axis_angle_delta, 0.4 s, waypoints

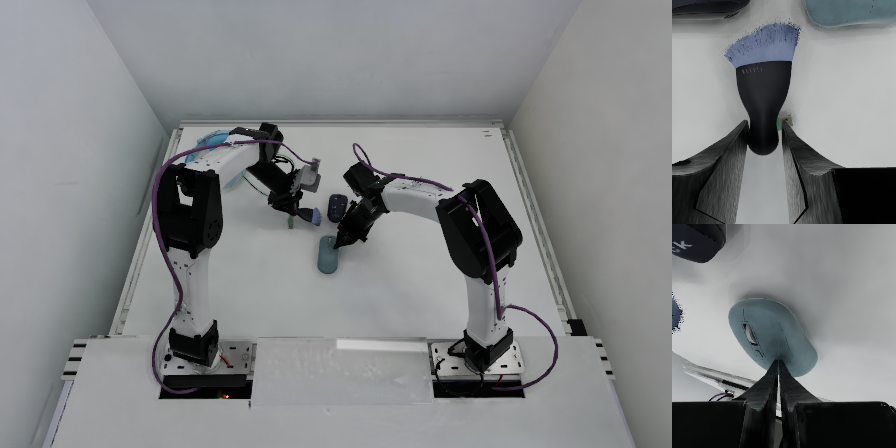R 285 8 43, -1 44 -90, -49 -79 -38, 0. L 379 124 68, -17 -60 -79, -98 17 8, 25. Camera -110 13 856, 49 0 -87, 0 -100 0

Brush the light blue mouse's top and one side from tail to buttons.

right position: -0.1 0.2 1.7; rotation: -1.00 -0.01 0.00 0.5
left position: -1.1 0.8 2.8; rotation: -0.06 0.97 -0.22 1.8; gripper: 0.0
